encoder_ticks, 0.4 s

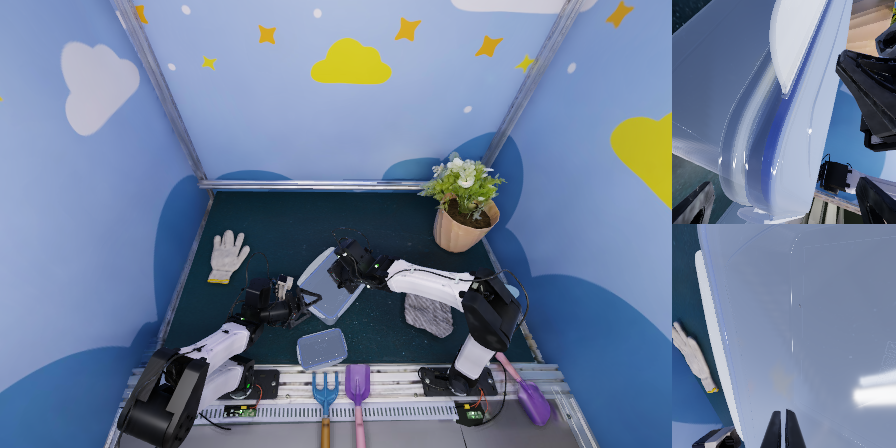R joints 55 100 67 -19 0 90, 286 49 99, 39 47 -79, -51 -61 -61, 0. L joints -17 62 9 19 48 -56, 195 113 77, 30 -87 -40, 13 -38 92, 91. Camera -136 69 885, 63 -3 -78, -2 -100 3
2676,3183,2810,1833,2045,3068,0,1852,2756,2151,2266,2591,1408,91

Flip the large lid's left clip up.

2673,3201,2799,1797,2047,3067,0,1898,2744,2115,2517,2716,1321,90
